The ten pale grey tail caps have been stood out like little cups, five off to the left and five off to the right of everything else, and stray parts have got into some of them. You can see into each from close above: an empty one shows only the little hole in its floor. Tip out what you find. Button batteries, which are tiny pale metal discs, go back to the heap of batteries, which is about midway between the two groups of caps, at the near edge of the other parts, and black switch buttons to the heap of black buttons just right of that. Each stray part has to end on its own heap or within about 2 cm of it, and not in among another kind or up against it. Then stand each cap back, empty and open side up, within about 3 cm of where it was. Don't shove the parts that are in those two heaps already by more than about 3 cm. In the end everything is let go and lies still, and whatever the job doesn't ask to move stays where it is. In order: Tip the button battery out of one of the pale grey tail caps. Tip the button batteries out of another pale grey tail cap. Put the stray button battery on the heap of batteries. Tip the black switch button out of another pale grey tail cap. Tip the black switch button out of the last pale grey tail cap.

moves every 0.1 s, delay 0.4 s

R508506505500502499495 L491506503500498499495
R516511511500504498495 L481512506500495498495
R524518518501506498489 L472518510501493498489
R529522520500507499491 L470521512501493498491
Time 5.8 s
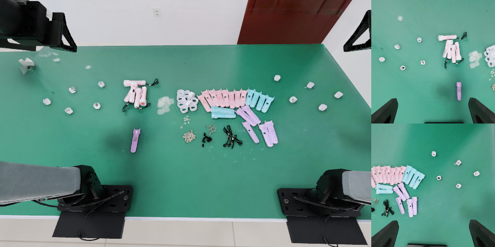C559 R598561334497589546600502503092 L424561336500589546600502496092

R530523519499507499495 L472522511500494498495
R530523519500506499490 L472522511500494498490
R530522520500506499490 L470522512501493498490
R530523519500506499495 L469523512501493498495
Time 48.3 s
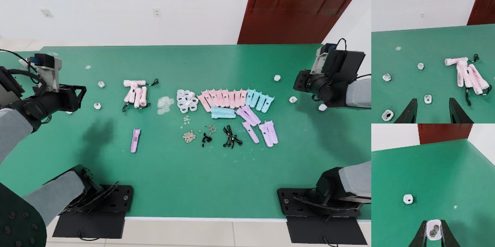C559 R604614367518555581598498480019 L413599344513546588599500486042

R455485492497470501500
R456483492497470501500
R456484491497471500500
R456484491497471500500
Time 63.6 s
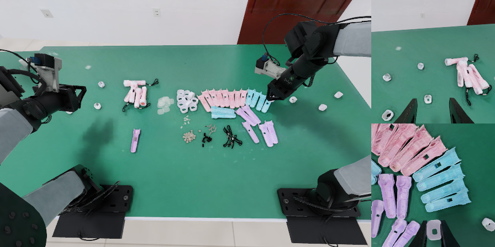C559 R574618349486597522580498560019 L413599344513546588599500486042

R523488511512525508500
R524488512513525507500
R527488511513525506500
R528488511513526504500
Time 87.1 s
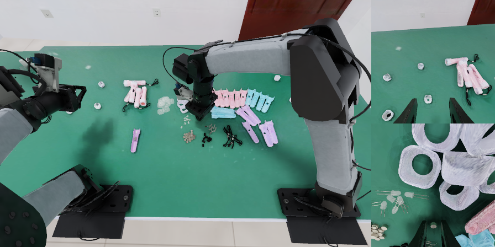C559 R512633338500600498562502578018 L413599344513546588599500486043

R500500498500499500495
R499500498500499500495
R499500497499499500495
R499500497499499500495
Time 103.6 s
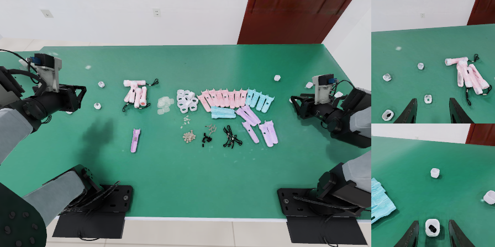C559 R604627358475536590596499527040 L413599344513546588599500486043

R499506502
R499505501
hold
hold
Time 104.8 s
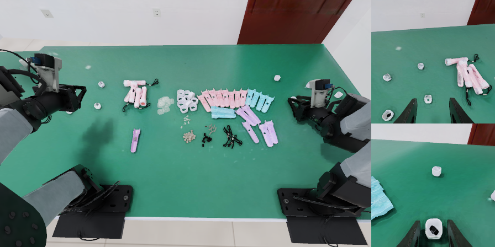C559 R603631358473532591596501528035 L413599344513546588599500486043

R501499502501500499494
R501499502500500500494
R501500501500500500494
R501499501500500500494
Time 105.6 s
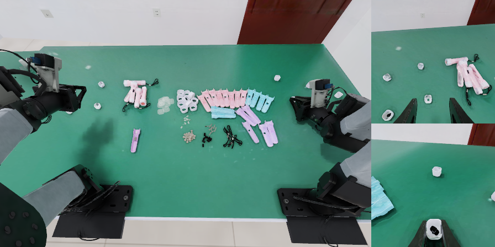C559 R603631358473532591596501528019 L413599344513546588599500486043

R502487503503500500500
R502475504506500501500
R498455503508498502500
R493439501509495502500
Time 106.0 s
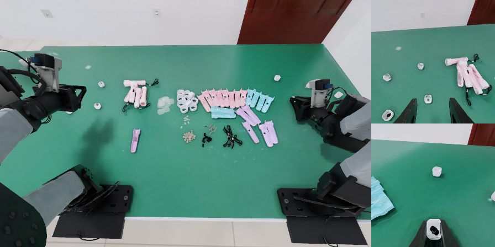C559 R603631358473532591596501528018 L413599344513546588599500486043

R480445494504489499500
R470461488497484497500
R464475486494481493500
R463477490496478488500
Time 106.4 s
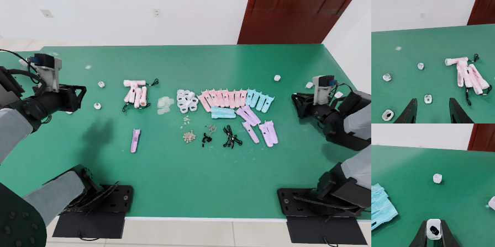C559 R602622359470528591595502530018 L413599344513546588599500486043

R462480491498477485500
R464483492499477484500
R465485492499478483500
R466487492499478482500
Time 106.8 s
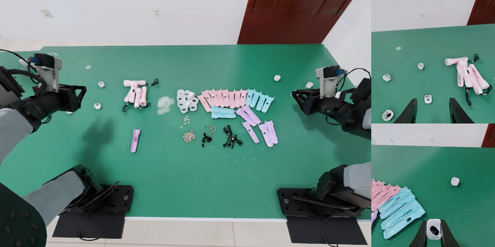C559 R592617352456541580590513543018 L413599344513546588599500486043

R468488492499479481500
R470490492499479481500
R471491492499480481500
R471492492499480481500
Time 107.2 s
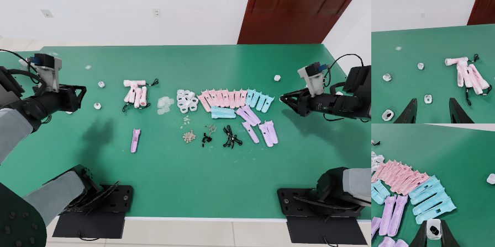C559 R579616346443555561578513561018 L413599344513546588599500486043

R471494492499480480500
R471495492499481480500
R472498491498481480500
R472500490497481480500
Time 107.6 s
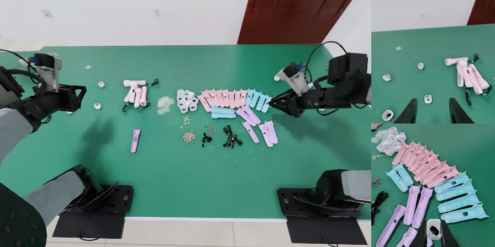C559 R567616340440569541564510576018 L413599344513546588599500486043

R473501490498481480500
R472501491499482480500
R472501491499482480500
R472501490499482480500
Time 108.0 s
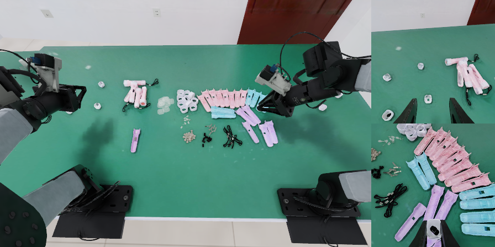C559 R556616334446581522547507588018 L413599344513546588599500486043

R472501491501482480500
R472501491502482480500
R472501491502482480500
R472501491503483480500
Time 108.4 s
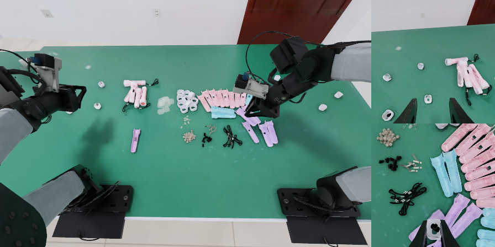C559 R545617328459591506528507596018 L413599344513546588599500486043

R471502491504483481500
R471503491504483481500
R472504491505483481500
R471505492506483481500
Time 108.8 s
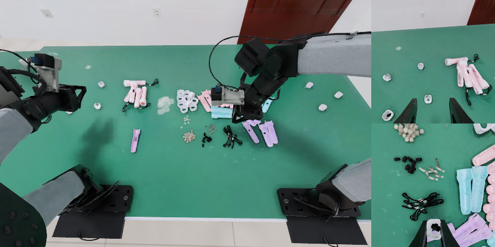C559 R534618323478597497508505600018 L413599344513546588599500486043

R475504493507482482500
R478504496508481483500
R488502500509479486500
R495501504509476488500
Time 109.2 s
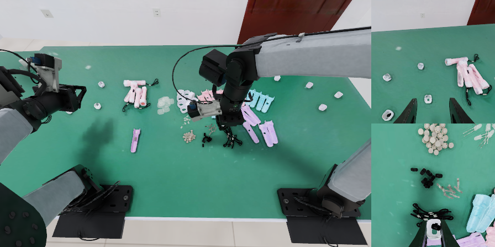C559 R524621318498600494489506599018 L413599344513546588599500486043

R501499506508474488500
R501500506508472487500
R501501505509472486500
R501502505510473484500
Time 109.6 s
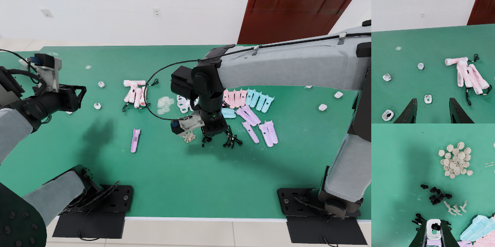C559 R518623315513599500472504596018 L413599344513546588599500486043

R502501506511476484500
R502501507513479483500
R502500507513482484500
R502499507513484485500
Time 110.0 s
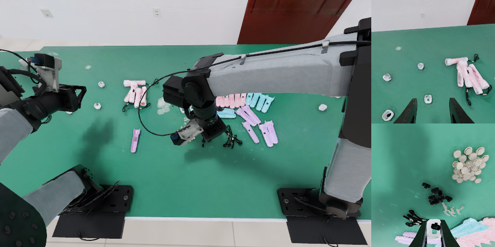C559 R518625315523597510450503587018 L413599344513546588599500486043

R501498507513487486500
R501497507512488487500
R501497506511489488500
R500495506511490490500
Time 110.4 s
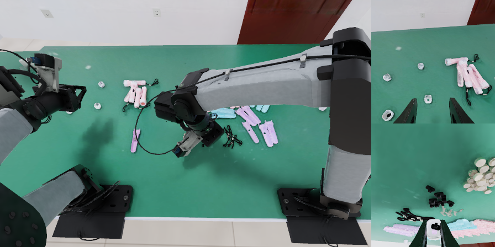C559 R519627315533591524437502578018 L413599344513546588599500486043

R500493505510491491500
R500492504510491491500
R501491504509491490500
R500490504509491491500
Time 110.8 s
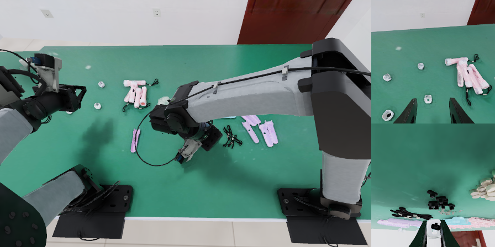C559 R519628316539585535431502573018 L413599344513546588599500486043

R499489504510492491500
R499488504510491492500
R498488504510491492500
R498487505510492492500
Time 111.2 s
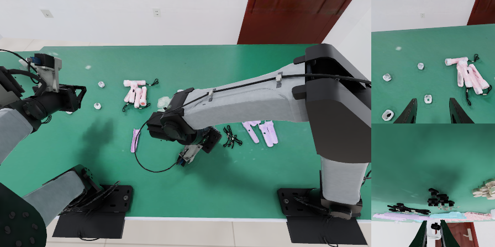C559 R519627316542580542427502569018 L413599344513546588599500486043

R499486504510492492500
R498487504511492492500
R497486504511492493500
R497486504511492493500
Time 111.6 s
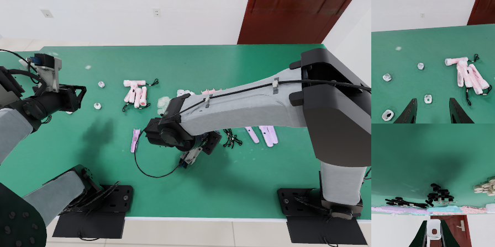C559 R520625317544575549424503564018 L413599344513546588599500486043

R497488504509494494500
R498491504507495495500
R497493503506496497500
R497493503505496497500
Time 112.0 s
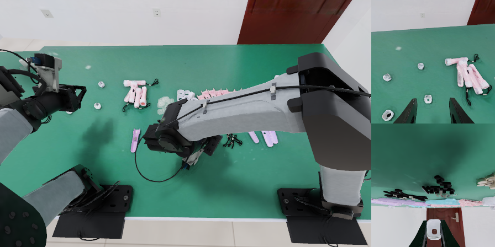C559 R520622317545569557421502561018 L413599344513546588599500486043

R497494502504496497500
R497494502504496497500
R497495502504496498500
R497495501504496498500
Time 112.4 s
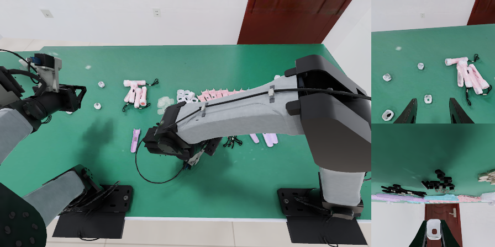C559 R520621317546566559420502560018 L413599344513546588599500486043

R497495501503496497500
R497495501503496497500
R497495501503496498500
R497495501503497498500
R497495501504497498500
R497495501504497498500
R497495501503496498500
R497495501503496497500
R497495501503496497500
R497495501503496497500
R497495501503496497500
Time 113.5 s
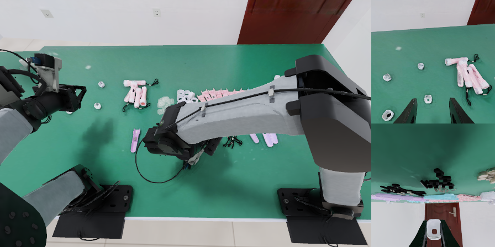C559 R520621317546566560420502560018 L413599344513546588599500486043

R497495501503496498500
R497495501503496497500
R497495501503496497500
R497495501503496497500
R497495501503496497500
R497495501503496498500
R497495501503497498500
R498496502502498498500
R499497502
R498498501
R498498501
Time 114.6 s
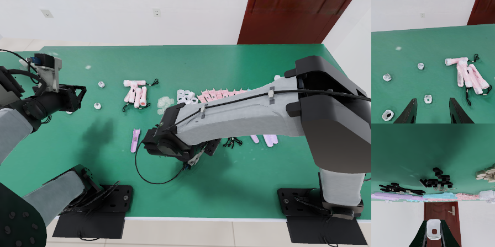C559 R519621317545565561419501558018 L413599344513546588599500486043

R498498501
R498497501
R498497501
R498497501
R503496502498501502500
R507496503495503504500
R515494505490506508500
R521492506486509512500
R527488507483512515500
R527489505482512516500
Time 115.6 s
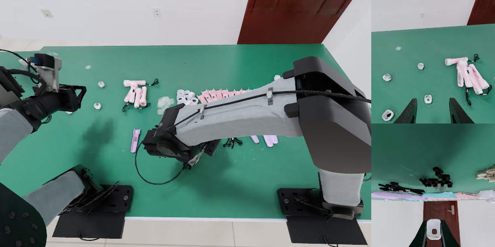C559 R520621317546565561419502558018 L413599344513546588599500486043

R527493503482513516500
R526496501482513516500
R525496501483514517500
R524496500485515518500
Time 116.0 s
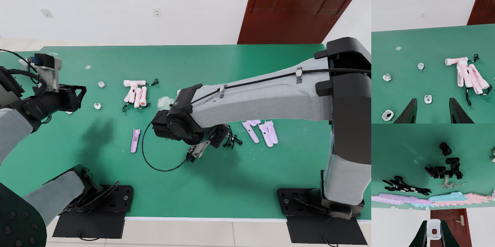C559 R527619321544577546427501568018 L413599344513546588599500486043

R523495500486515519500
R523496500488516519500
R522496500489516520500
R522496500490517520500
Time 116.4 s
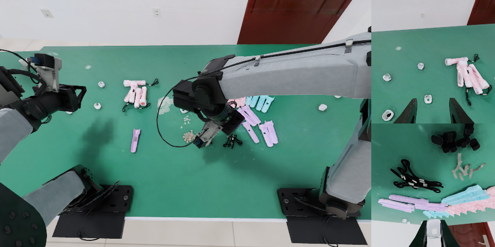C559 R536618324538589526440502580018 L413599344513546588599500486043

R521496500491517520500
R520495501493517520500
R519496501494517520500
R518495501495518520500
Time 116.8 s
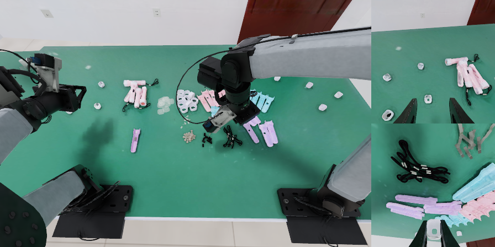C559 R545617326527596510457502590018 L413599344513546588599500486043

R518495501496518520500
R518495502498519520500
R518495502499519520500
R517494502500519520500
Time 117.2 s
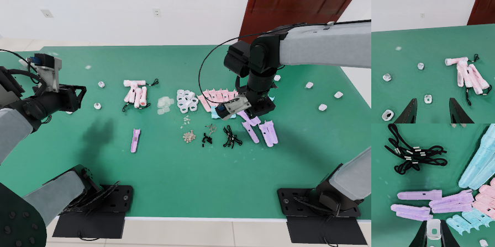C559 R552617328514599501475502597018 L413599344513546588599500486043

R517494503501520520500
R516494504502520520500
R516494504503520520500
R516494504503520520500
